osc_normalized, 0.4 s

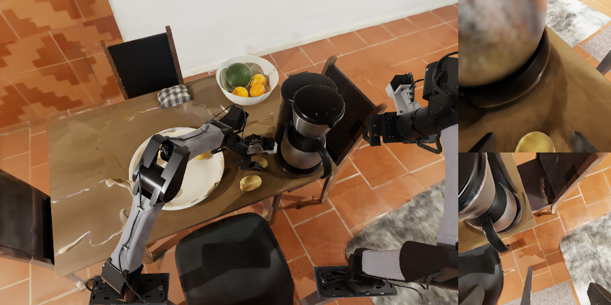R 274 -353 310, 48 0 -88, 1 -100 0, 92. L 380 -97 36, -13 -76 -64, -96 26 -12, 67. Camera -127 29 848, 56 -1 -83, -3 -100 -1

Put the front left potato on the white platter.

[0.000, 0.000, 0.000, 0.000, 0.000, 0.000, -1.00, -0.007, -0.005, -0.001, 0.003, -0.005, -0.006, -0.46]
